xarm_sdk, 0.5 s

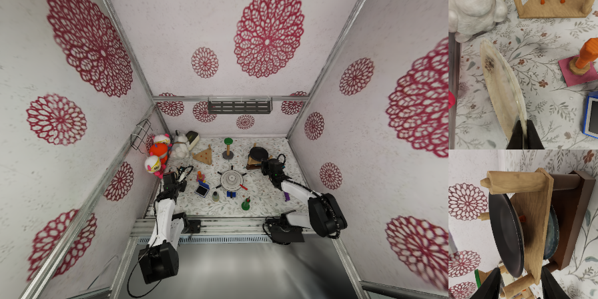R 373 -224 137, 86 11 -50, -49 -8 -87, 41. L 250 344 117, 68 4 -73, -20 -95 -25, 4. Camera -129 58 897, 64 0 -77, -1 -100 -1
right.set_servo_cartesian([373.2, -223.5, 136.5, -120.0, -0.9, -82.3])
right.set_gripper_position(374)
left.set_servo_cartesian([250.1, 344.1, 117.5, -161.4, -39.9, -24.2])
left.set_gripper_position(41)

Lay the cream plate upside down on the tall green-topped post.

right.set_servo_cartesian([373.2, -223.3, 136.5, -120.0, -0.9, -82.3])
right.set_gripper_position(385)
left.set_servo_cartesian([339.1, 273.6, 230.7, -221.9, -54.6, 32.0])
left.set_gripper_position(0)
